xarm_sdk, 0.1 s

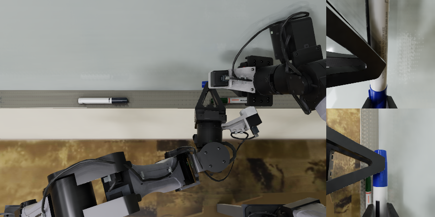R 310 -158 177, 27 43 -86, 95 0 30, 16. L 304 -106 161, 100 -5 4, 3 -8 -100, 17. Camera 62 9 787, 29 -1 -96, 0 -100 1
right.set_servo_cartesian([309.9, -158.3, 177.4, 160.6, -24.5, 98.1])
right.set_gripper_position(147)
left.set_servo_cartesian([304.2, -106.2, 160.9, -87.9, -4.5, -93.1])
left.set_gripper_position(159)

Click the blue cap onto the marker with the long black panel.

right.set_servo_cartesian([309.9, -163.5, 175.6, 161.1, -23.3, 96.9])
right.set_gripper_position(0)
left.set_servo_cartesian([304.3, -99.6, 160.3, -88.2, -4.1, -91.2])
left.set_gripper_position(0)
